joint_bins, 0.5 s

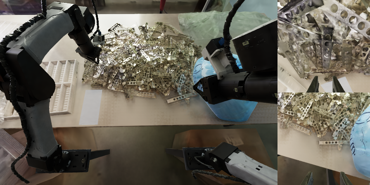R joints 30 63 76 -74 7 13, 217 -208 261, 47 13 -87, 27 -96 0, 40. L joints -12 134 126 -80 1 14, 454 211 102, 5 -3 -100, -43 -90 0, 23. Camera 54 -7 568, 42 -1 -91, -2 -100 0

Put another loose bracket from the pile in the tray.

128 128 128 128 128 128 111 125 132 102 156 128 131 103
